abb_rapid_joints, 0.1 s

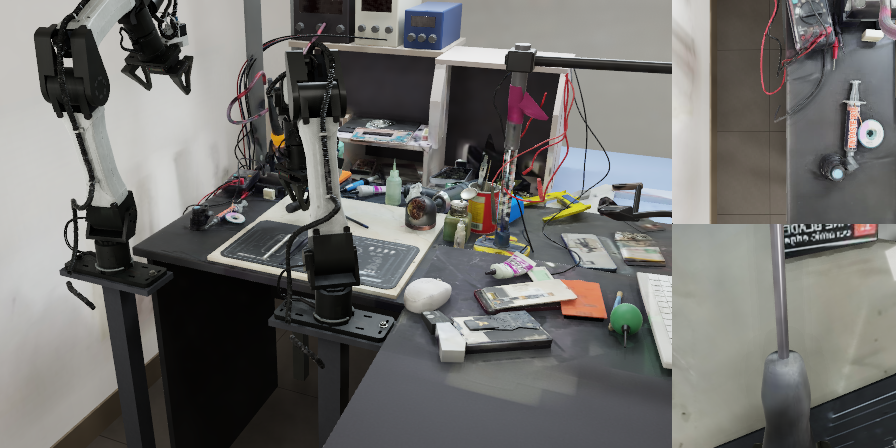R joints 34 119 94 -66 2 61, 328 -16 57, 1 -4 -100, -46 -89 3, 20. L joints 12 77 99 -84 5 10, 274 270 302, 46 1 -89, 0 -100 -1, 94. Camera -904 -612 619, 84 35 -41, 39 -92 0
T_ROB_R: MoveAbsJ [34.0,118.5,94.4,-66.3,2.1,61.2], vmax, fine, tool0;
T_ROB_R: g_MoveTo 20.2;
T_ROB_L: MoveAbsJ [11.7,77.0,98.6,-84.4,5.1,10.2], vmax, fine, tool0;
T_ROB_L: g_MoveTo 94.0;

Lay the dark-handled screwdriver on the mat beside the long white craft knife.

T_ROB_R: MoveAbsJ [38.5,110.7,86.4,-66.1,0.6,57.1], vmax, fine, tool0;
T_ROB_R: g_MoveTo 0.0;
